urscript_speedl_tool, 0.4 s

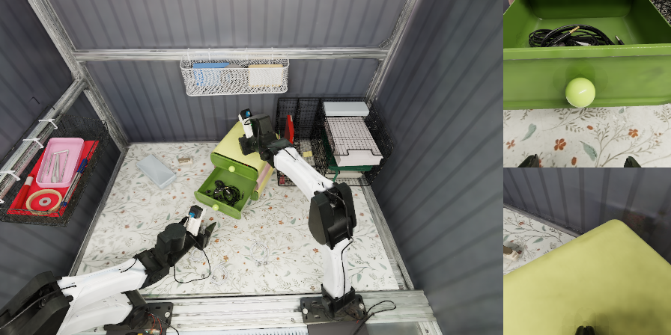R -26 635 652, -40 53 75, 88 0 47, 0. L -162 766 375, 43 40 81, 87 3 -49, 53. Camera 877, 0 78 63, 100 0 0

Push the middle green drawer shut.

speedl(in_tool([0.002, 0.000, -0.001, 0.00, -0.01, 0.00]), a=5) # right
rq_move(253) # right
speedl(in_tool([0.000, 0.000, -0.001, 0.00, 0.00, 0.00]), a=5) # left
rq_move(103) # left
